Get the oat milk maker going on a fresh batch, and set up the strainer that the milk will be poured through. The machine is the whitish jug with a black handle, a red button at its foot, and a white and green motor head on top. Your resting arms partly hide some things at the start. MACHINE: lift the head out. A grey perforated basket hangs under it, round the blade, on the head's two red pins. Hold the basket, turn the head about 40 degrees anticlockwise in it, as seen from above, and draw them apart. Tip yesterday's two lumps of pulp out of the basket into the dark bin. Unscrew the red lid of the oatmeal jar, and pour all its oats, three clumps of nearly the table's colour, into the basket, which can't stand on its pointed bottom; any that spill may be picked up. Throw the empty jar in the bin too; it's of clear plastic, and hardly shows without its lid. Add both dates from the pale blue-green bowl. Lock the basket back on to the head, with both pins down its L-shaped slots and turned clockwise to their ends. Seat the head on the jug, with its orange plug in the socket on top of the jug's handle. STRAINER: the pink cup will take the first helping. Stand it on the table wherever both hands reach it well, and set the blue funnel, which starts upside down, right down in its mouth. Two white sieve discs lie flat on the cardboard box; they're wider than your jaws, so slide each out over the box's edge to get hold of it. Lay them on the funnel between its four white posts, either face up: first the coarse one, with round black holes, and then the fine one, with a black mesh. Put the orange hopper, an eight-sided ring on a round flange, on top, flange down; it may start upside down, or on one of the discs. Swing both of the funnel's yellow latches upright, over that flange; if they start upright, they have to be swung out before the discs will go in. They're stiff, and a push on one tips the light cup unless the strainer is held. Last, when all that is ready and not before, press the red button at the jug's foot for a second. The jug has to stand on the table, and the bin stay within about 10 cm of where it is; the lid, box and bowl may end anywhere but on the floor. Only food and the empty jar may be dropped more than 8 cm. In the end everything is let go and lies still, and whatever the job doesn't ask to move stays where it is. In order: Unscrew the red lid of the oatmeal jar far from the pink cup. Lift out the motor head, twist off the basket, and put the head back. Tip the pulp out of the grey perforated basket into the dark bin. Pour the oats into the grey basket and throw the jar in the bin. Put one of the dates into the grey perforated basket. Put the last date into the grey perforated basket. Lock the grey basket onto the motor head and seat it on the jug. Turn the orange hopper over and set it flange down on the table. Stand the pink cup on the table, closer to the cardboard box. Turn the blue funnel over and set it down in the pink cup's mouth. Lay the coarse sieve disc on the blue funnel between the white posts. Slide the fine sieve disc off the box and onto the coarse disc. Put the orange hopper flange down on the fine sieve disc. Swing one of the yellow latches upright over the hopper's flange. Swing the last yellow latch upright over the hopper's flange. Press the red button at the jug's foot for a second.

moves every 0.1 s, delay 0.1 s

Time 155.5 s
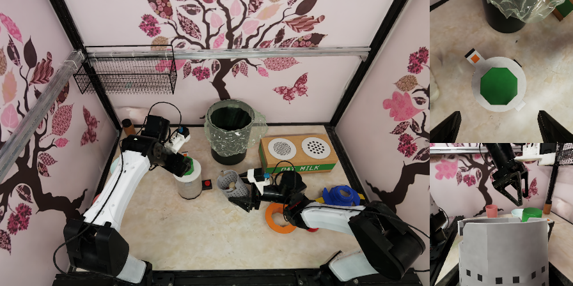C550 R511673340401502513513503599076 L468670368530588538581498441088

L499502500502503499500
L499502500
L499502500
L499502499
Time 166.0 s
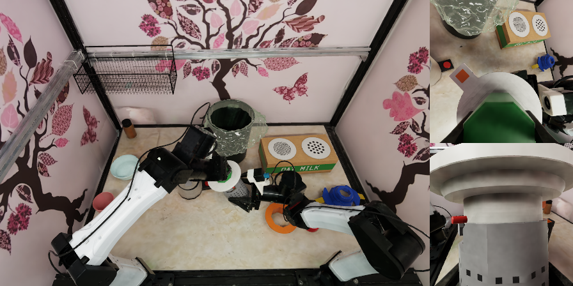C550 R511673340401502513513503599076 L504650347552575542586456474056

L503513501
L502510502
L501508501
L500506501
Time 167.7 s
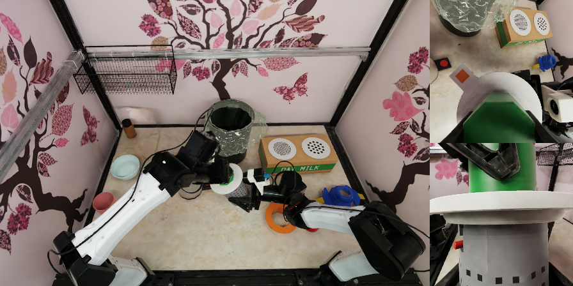C550 R511673340401502513514503599076 L506653347552574542586455474056

L501499499508520499490
L501498500510524499490
L502499499511526499490
L503500499512527499490
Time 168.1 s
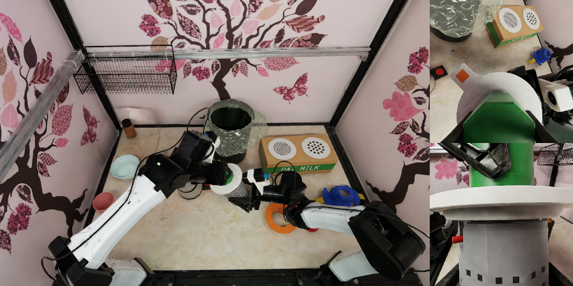C550 R511673340401502514514503599076 L505653346560571538579456458056

L503500498512527499490
L502500498512528499490
L502500498512528499490
L502500498513528499490
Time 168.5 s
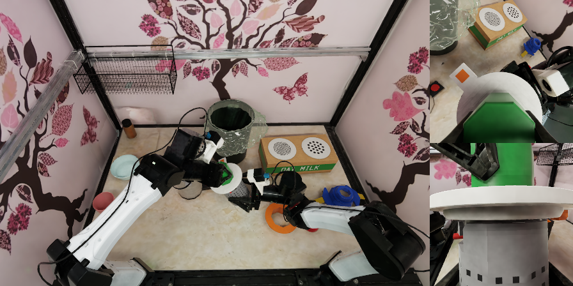C550 R511673340401502514514503599076 L505653346569566531566460436056

L502500498513528499490
L502501499511524499490
L502503500508521499490
L502504500505515500490
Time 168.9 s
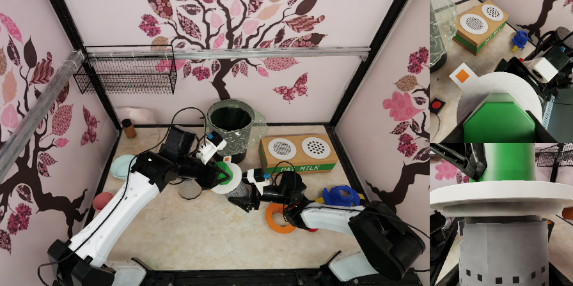C550 R511673340401502514514502599076 L505652345576561522549468419056

L502504500502510500490
L501503499501508500490
R500500498 L501503499501507500490
R500500498 L501503499501507500490
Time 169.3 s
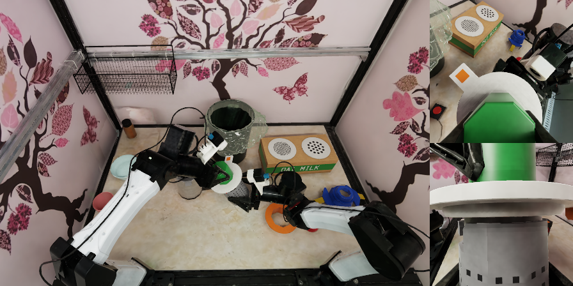C550 R511673340401502515515502599076 L505652346577560520545470416056

R500500498 L501503499501507500490
R500500497 L501502498501507501490
R499499497 L501501497502506501490
R499498496500497501490 L500500496502505501490
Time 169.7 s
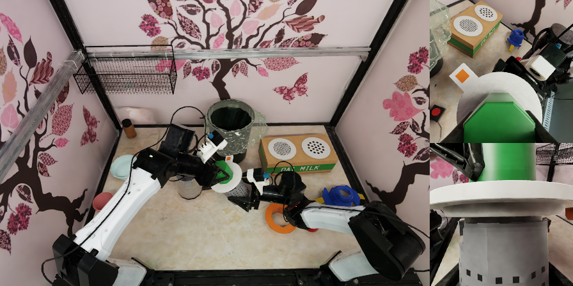C550 R511673341401503517517502599076 L505653347578560518543468416056

R499498495500496501490 L500501494502505501490
R499498495500496501490 L500501494502505501490
R499498494500496501516 L500501494502505501490
R499498494500496501516 L500501494502504501490
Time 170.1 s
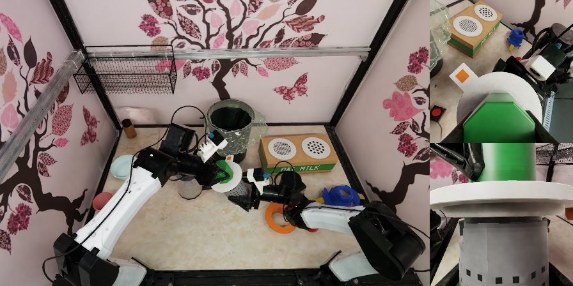C550 R511673341401503517517502599076 L505653347578560517543469415056

R498498495500496501515 L500500494502504501490
R500501503 L502497498
R500503507499505499500 L503494500498498497490
R500503508499505499500 L503494501498498496490
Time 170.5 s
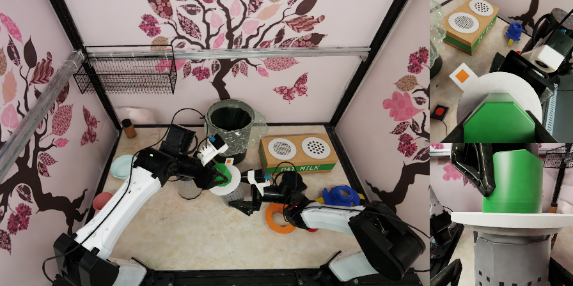C550 R511672338400501509509502600091 L504654345577563515539473412056

R500503508499505499500 L503494501498498497490
R500503507499504499500 L503494502498498497490
R508503505499504499500 L502495502499498497490
R516503502499503499500 L502495502
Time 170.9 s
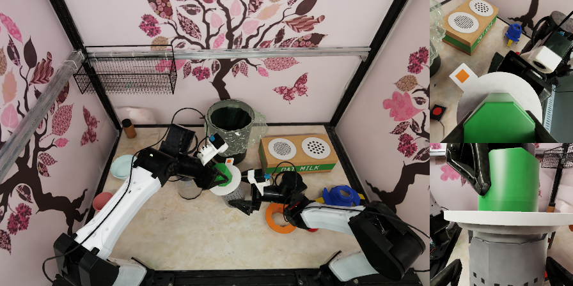C550 R511672339401501511511502599091 L504654345577562514540471413056

R530504498499503499500 L501496501
R540504493 L500498500
R542506491496502498500
R540509491494503497500
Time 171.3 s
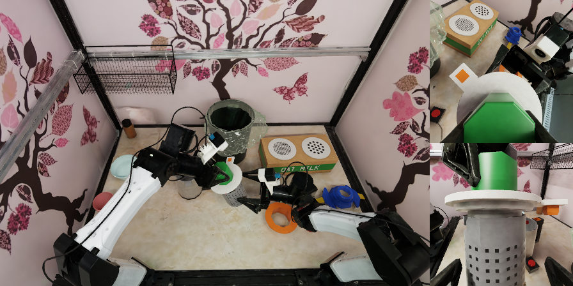C550 R521671341402500519519501598091 L505653346578560515540470413056

R537514494490507496500
R536519497487510496500
R535524502484514495500 L491497507501497504490
R534527506482517495500 L483495514501494507490
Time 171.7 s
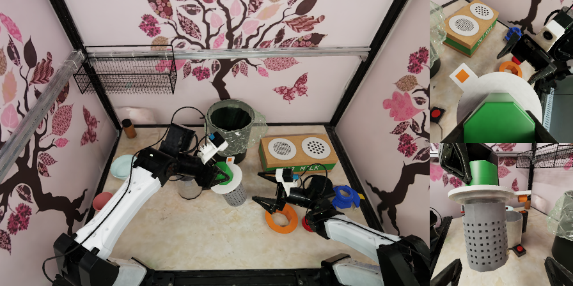C550 R533671341405503530530505595091 L505653346578560515540470413056

R531527507482518495500 L473491523500490511490
R529528508482518495500 L467493531500488514490
R526527508483517495500 L465500531499487516490
R526527508484517496500 L461507529497486519490
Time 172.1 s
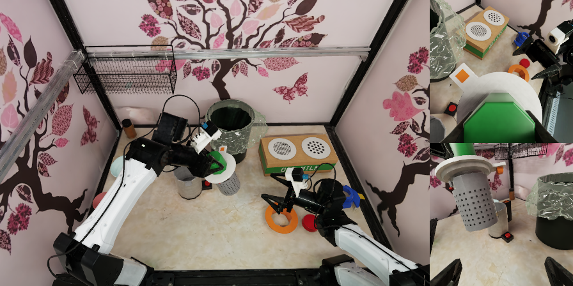C550 R542674345412509546547513588091 L499646353574563524548474416056

R527527507484517496500 L459510527495486520490
R527526506485516496500 L460510526495486520490
R528525506485517496500 L459512527495486520490
R530525505484518496500 L458516526495486521490
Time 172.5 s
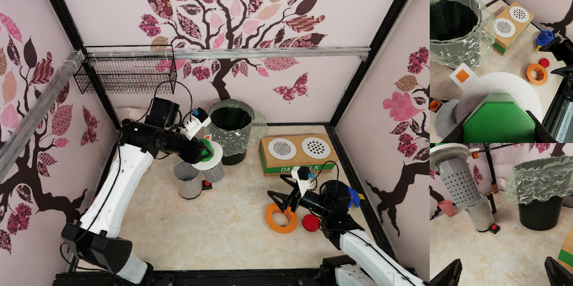C550 R549677349421518559561520576091 L490644363562571533562481424056

R526522504486516497500 L462517522494487519490
R530521505485518497500 L462523522494487519490
R534520506485520496500 L462526522494488519490
R539518506484523496500 L466528518494489518490
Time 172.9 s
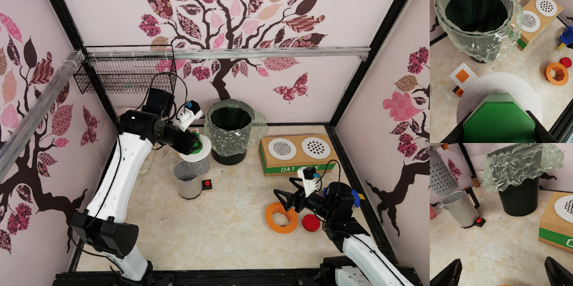C550 R557683351434528569575526561091 L482645371549579538572488432056

R541514506485524496500 L470527515495491516490
R541512505485524495500 L478521508496494513490
R542513504485524495500 L484515503497496510490
R543514502485524495500 L488513501496497508490
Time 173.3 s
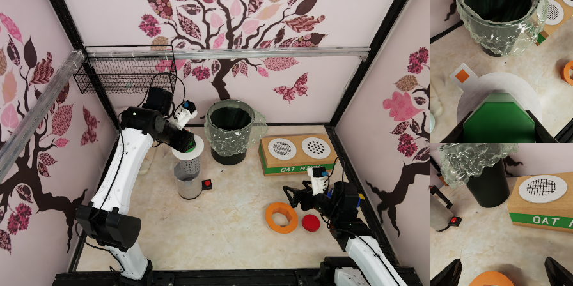C550 R569687355454541579588529537091 L476649375540583539577493437056

R544514500485524495500 L489513501496497508490
R544513499484525495500 L489513500496498507490
R544512498484525495500 L489513500496498507490
R544511497485525495500 L491511500497498506490
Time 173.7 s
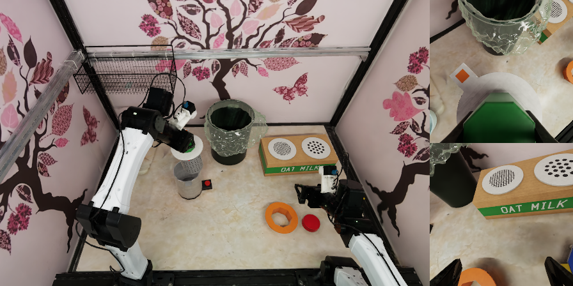C550 R581689358476553581596527511091 L476650375538584539578494438056

R545513496485525495500 L493507500498498505490
R545513494485525495500 L496504500499499503490
R545511494485525495500 L498501499
R545508493486525495500
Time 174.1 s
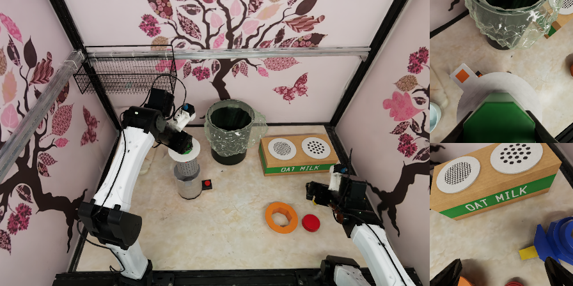C550 R595694359498566575596522483091 L474652376533587538579497439056

R543506493487524495500
R532504493490518496500
R527504493491515496500
R524503493492514497500
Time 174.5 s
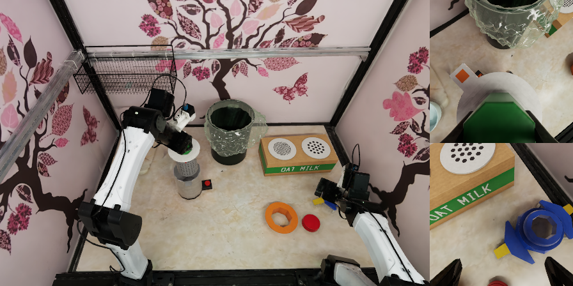C550 R607697359517574565591514461091 L474653375532587537579497439056

R523503494492513497500
R520502495493512497500
R516501495495509498500
R514501495496508498500
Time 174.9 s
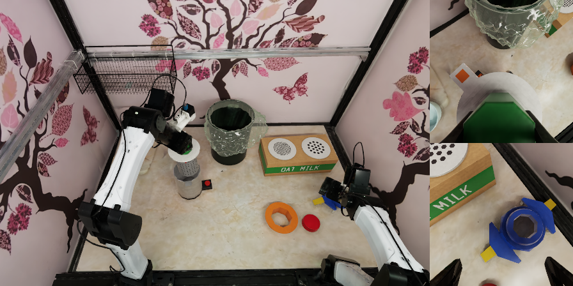C550 R613699358526578557586508450091 L474653375532587537579497439056

R513500496496507498500
R512500497496507499500
R512500497496507499500
R512500496496507499500
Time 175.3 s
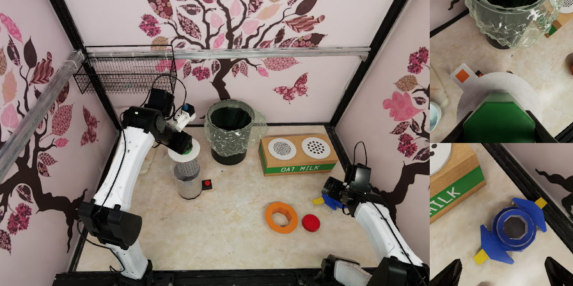C550 R616699358530579553583505444091 L474653375532587537579497439056

R508500496497505499500
R506500497497503499500
R504499498
R503499498
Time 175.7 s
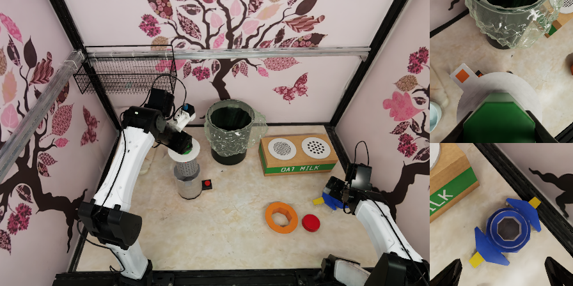C550 R618700358533580551581504441091 L474653375532587537579497439056

R503499498
R502499498
R502499499
hold
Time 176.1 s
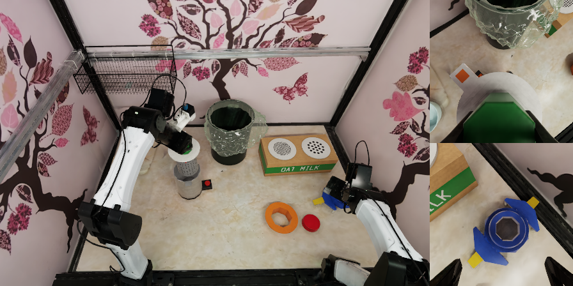C550 R619699358534580550580503441091 L474653375532587537579497439056

hold
hold
hold
hold
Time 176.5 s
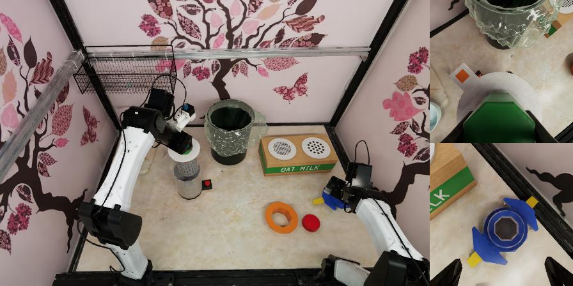C550 R619699357534580549580502440091 L474653375533587537579497439056

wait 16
L500503500
L500507501
L499514500502500500490
L499522499
L498527498
L499525500503499500490
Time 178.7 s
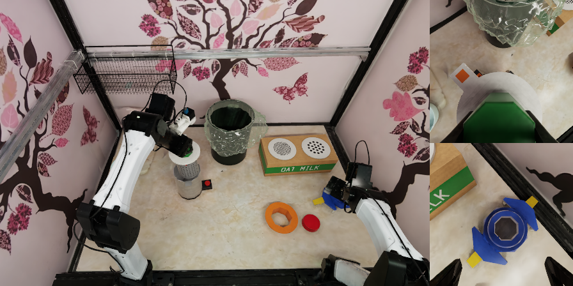C550 R619699357534581549580502440091 L473658375533587537579496439056

L500526503504500500490
L500527503504500500490
L501528504504500500490
L501528503504500500490
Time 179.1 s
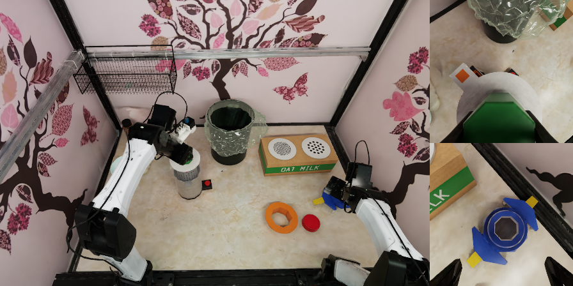C550 R619699357534581549580502440091 L473667374533587537579496439056

L501518503503500500490
L501515503503500500490
L501512503504500500490
L501515501
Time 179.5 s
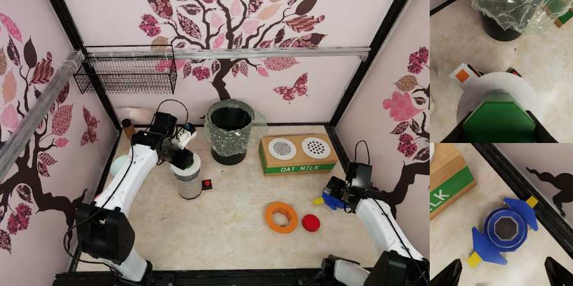C550 R619699357534581549580502440091 L473673375533586538579497439056

L500516498
L501513499
L501511499
L501510499
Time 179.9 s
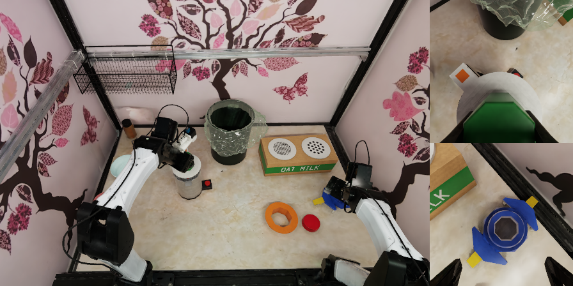C550 R619699357534581549580502440091 L473678375533586538579497439056

L500507498
L500507497
L500508497
L500508497
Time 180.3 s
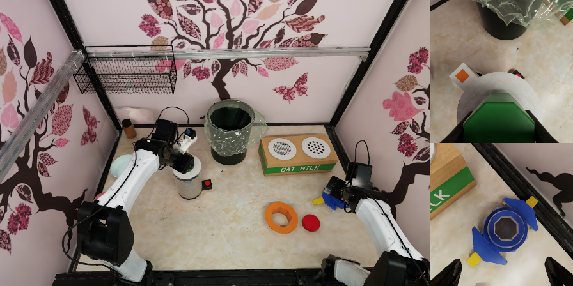C550 R619699357534580549580502440091 L473680376533586539579497439056

L499507497
L500505497
L500504497
L500504496
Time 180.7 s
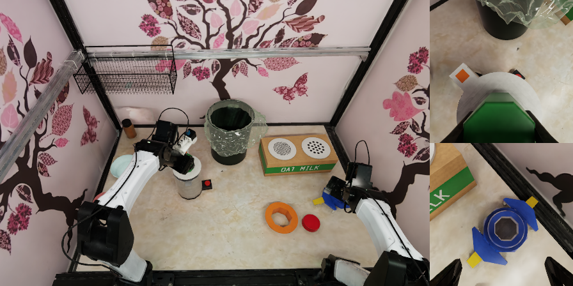C550 R619699357534580549580502440091 L473681376533586540579498439056

L499504496
L499503496
L499501498
hold
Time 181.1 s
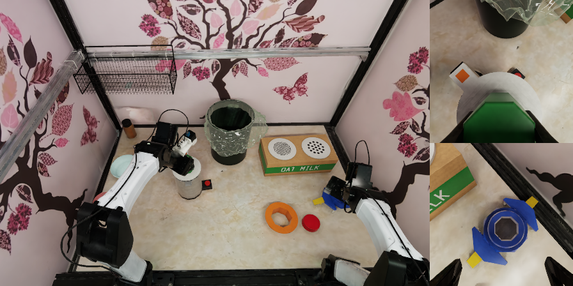C550 R619699357534580549580502440091 L473682375533586539579497439056

hold
hold
hold
hold
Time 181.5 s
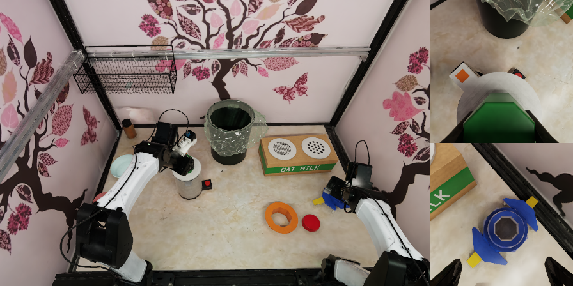C550 R619699357534580549580502440091 L473682375533586540579498439056

hold
hold
hold
hold
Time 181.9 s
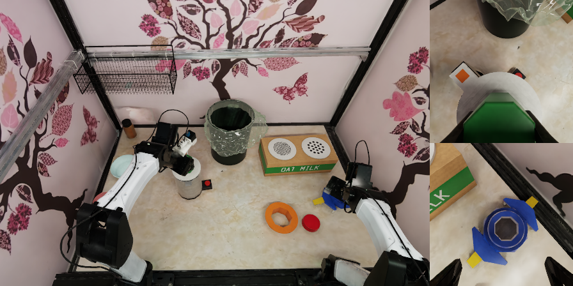C550 R619699357534580549580502440091 L473682375532586540580498439056

hold
hold
hold
hold
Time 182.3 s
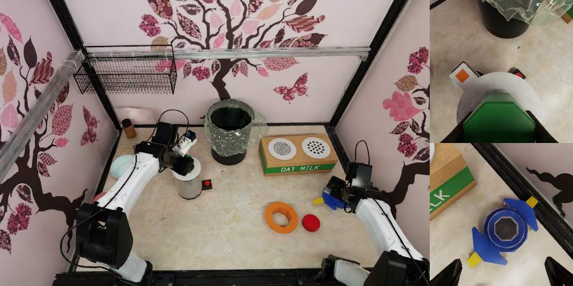C550 R619699357534580549580502440091 L473682375532586540580498439056

hold
hold
hold
hold
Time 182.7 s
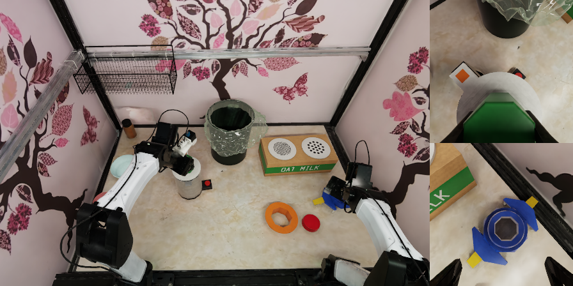C550 R619699357534580549580502440091 L473682375532586540580498439056

hold
hold
hold
hold
